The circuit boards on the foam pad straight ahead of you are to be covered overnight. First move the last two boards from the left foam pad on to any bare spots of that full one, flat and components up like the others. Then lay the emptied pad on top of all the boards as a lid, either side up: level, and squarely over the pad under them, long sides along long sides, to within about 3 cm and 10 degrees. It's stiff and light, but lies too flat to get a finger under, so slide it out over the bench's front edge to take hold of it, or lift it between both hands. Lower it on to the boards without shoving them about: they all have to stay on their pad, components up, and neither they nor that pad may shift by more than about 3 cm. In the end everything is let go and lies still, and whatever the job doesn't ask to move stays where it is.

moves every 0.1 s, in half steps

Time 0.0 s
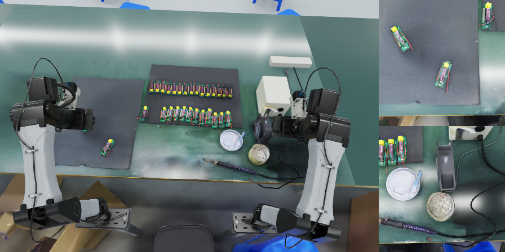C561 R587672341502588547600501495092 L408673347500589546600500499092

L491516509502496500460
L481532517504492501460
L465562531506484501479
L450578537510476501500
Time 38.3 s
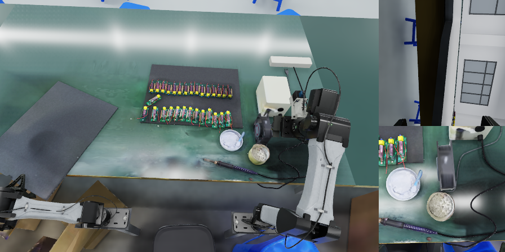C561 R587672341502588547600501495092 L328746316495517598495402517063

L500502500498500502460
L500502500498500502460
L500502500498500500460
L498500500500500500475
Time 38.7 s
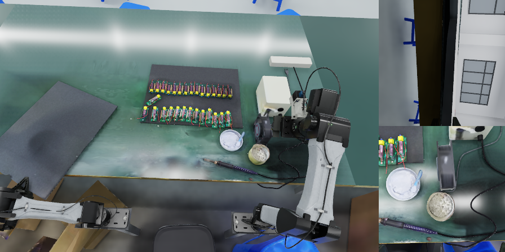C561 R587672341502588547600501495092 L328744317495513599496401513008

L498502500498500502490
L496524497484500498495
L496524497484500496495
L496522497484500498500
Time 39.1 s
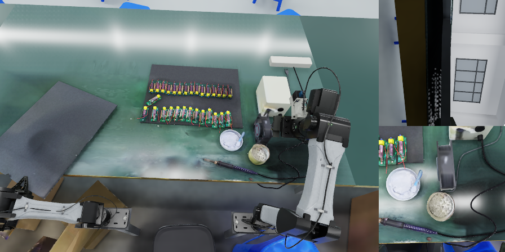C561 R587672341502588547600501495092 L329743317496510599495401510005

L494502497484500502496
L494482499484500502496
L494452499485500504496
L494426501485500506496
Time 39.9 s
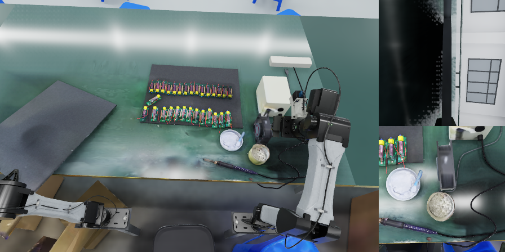C561 R587672341502588547600501495092 L327726320494519598503402520005

L524382546510496487496
L531380549513498478496
L532396543516500474496
L536408533518504474496
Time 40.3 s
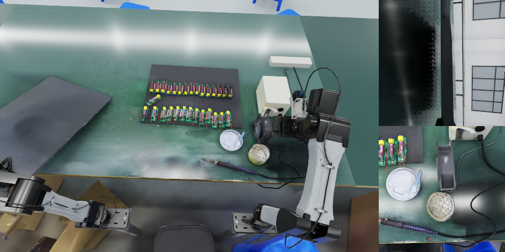C561 R587672341502588547600501495092 L327712327488522597502402522005

L535434521520508477496
L534450513518512484496
L535460507518514490497
L535460507517516496497
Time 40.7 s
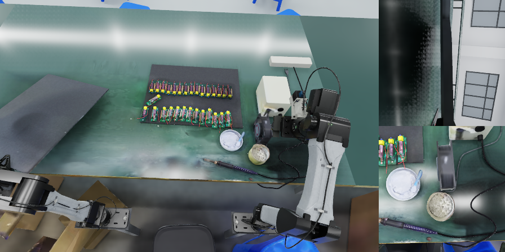C561 R587672341502588547600501495092 L327711328486522597493402521004

L535458507516518500497
L535456507516518502497
L535458507516518502497
L531466507516518500497
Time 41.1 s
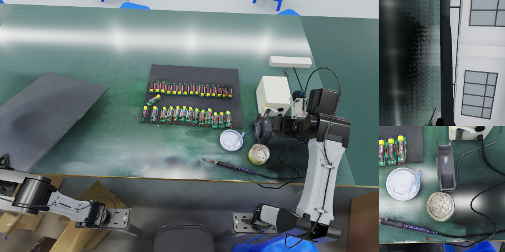C561 R587672341502588547600501495092 L328708328486520597495402520004

L527478506514516498497
L521486505510514497497
L516490502508510499497
L510492501506506501497
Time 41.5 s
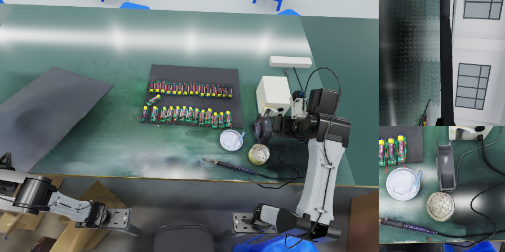C561 R587672341502588547600501495092 L331705329493515599494401515004

L504494501
hold
hold
hold
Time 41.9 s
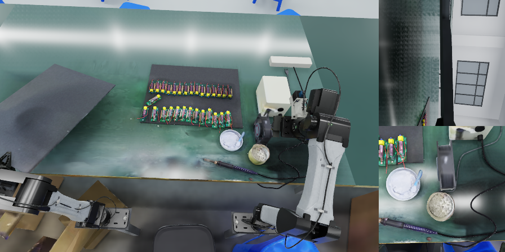C561 R587672341502588547600501495092 L331705329494514599495401513004

hold
L508502515498502500497
L516500529498506500497
L534500558500512500497
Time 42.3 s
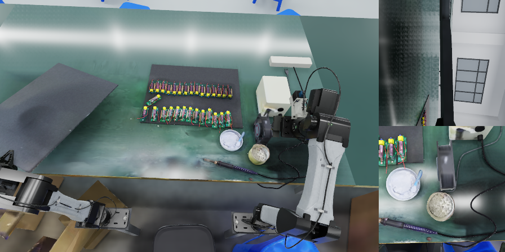C561 R587672341502588547600501495092 L334705332497513599496401513004

L546498575500514500497
L564502598499518494497
L571506611497520490497
L577506620498520488497
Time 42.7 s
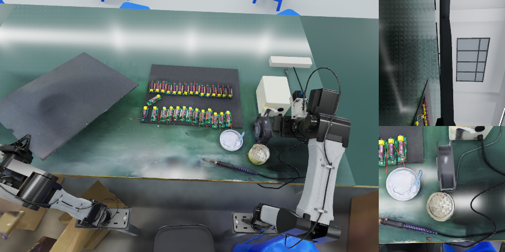C561 R587672341502588547600501495092 L347703350514510599503401510004

L579510623496520487497
L579518621494518485497
L580526619492518485497
L580530617492518487497
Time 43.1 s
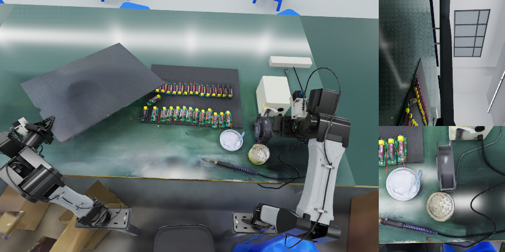C561 R587672341502588547600501495092 L366703370534509594502400509004

L582524617493518491497
L582512617497520495497
L584504617500520498497
L590506614500522500497
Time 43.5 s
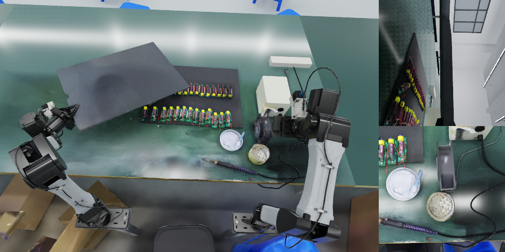C561 R587672341502588547600501495092 L387704387552508585501400509004

L595510611500522500497
L602510606500522500497
L606512602502524500497
L613512597502524500497
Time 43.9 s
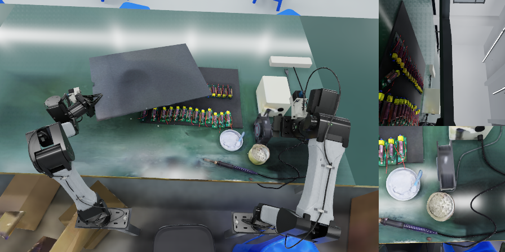C561 R587672341502588547600501495092 L409705401569507572503400508004

L618512594502524500497
L620512590502526500497
L622514589502526500497
L621524586500526500497
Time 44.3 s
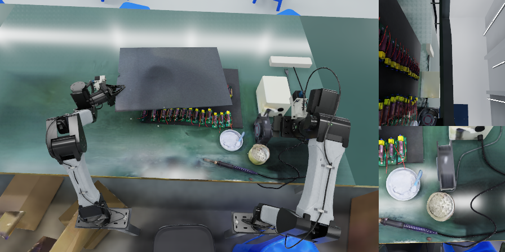C561 R587672341502588547600501495092 L433705414582506556504400504004

L622530580500526500497
L601554569500520500497
L581574556500516500497
L547592541498508502497
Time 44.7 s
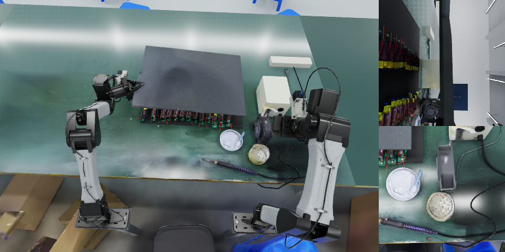C561 R587672341502588547600501495092 L451713422590506543504400504004

L522596531
L506580525
L501564522504496501497
L499552520506496501497
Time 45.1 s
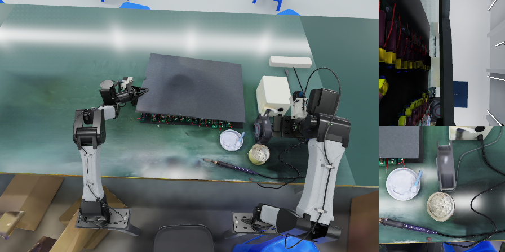C561 R587672341502588547600501495092 L453724423591506542504400504004

L499546518
L499544518
L499544518
L499534518
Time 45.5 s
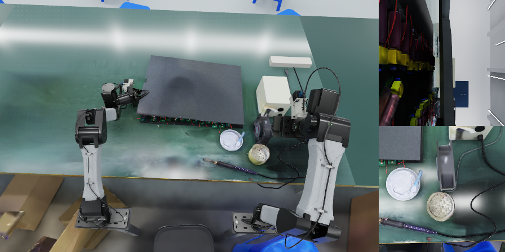C561 R587672341502588547600501495092 L453729423591505542504400503004

L500526516
L500518516
L500514516
L500514516
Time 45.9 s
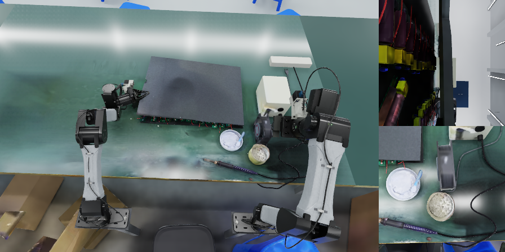C561 R587672341502588547600501495092 L453730423591505542504400504004

L500514516
L498514512
L499512510
L497506508
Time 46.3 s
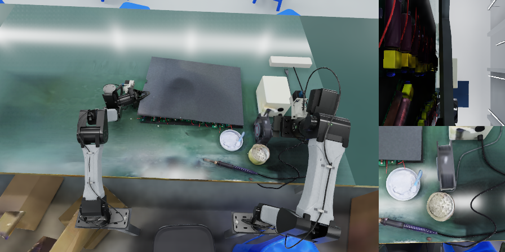C561 R587672341502588547600501495092 L453732424591505542504400504004

L497500508
L497498506
L499498504
hold
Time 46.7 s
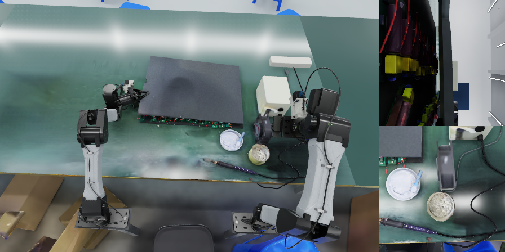C561 R587672341502588547600501495092 L453732425590505543505400503004

hold
hold
hold
L500500500500500500540
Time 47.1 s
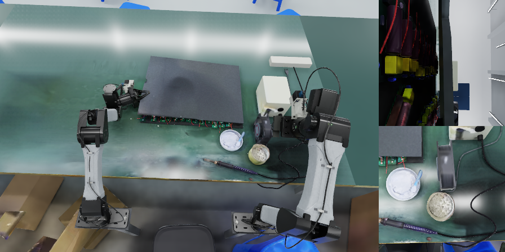C561 R587672341502588547600501495092 L453732425590505544505400503004

L500500500500500500540
L500500500500500500527
hold
hold
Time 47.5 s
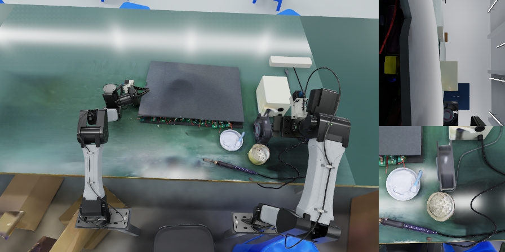C561 R587672341502588547600501495092 L453732425590505544505400503046

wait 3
L483502493498498500500
L465502489498496500500
L446502482498492500500
L429506473496492499500
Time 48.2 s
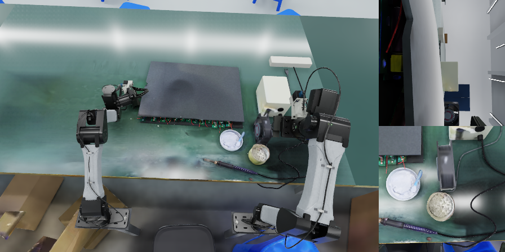C561 R587672341502588547600501495092 L450734424589506545504400503046

L417500472496490499500
L419484470502492500500
L428460469502494500500
L432442468502496502500
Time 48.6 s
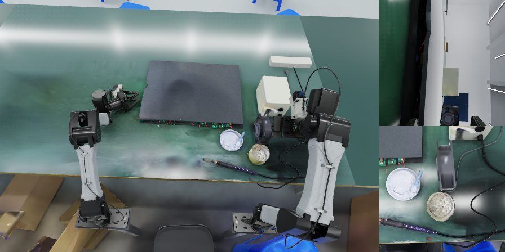C561 R587672341502588547600501495092 L439735422586506551504400506046

L449408472
L465376477510502503500
L481376479512504504500
L487396478510506501500
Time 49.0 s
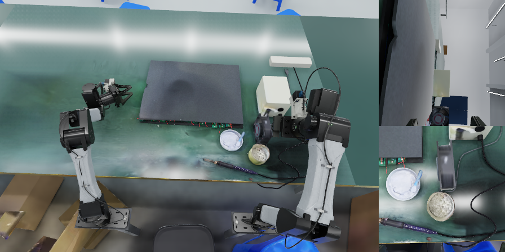C561 R587672341502588547600501495092 L433720421585506552504400506046

L489438478506504501500
L489468480
L490480482
L490478482
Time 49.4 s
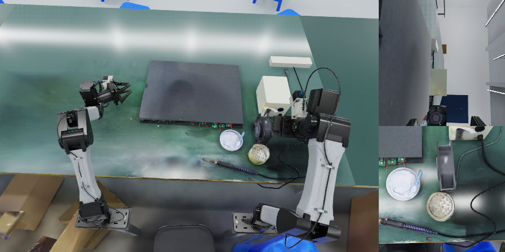C561 R587672341502588547600501495092 L433717421585506552504400505046

L490478482
L492480485
L497484490
L501496494
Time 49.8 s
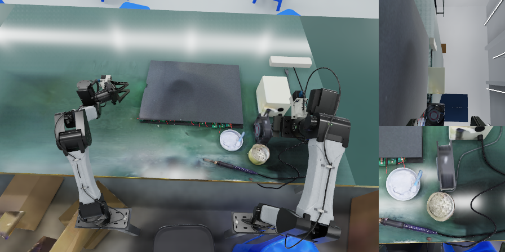C561 R587672341502588547600501495092 L431714419586505551504400504046

L503504496
L502506498
hold
hold
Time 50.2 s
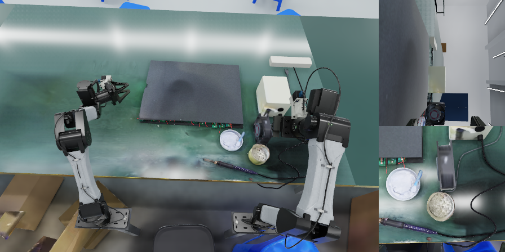C561 R587672341502588547600501495092 L432714419586506551504400504046

hold
hold
hold
hold
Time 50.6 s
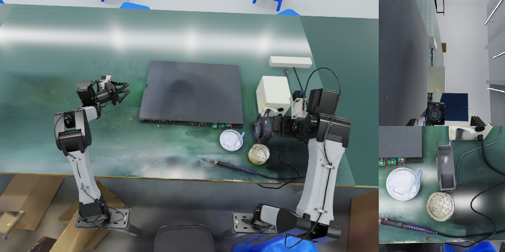C561 R587672341502588547600501495092 L432714419586506551504400504046

hold
hold
hold
hold
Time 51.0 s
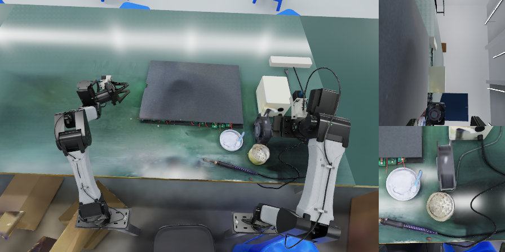C561 R587672341502588547600501495092 L432714419586506551504400504046

hold
hold
hold
hold
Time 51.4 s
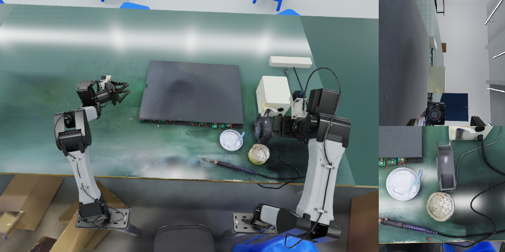C561 R587672341502588547600501495092 L432714419586506551504400504046

done
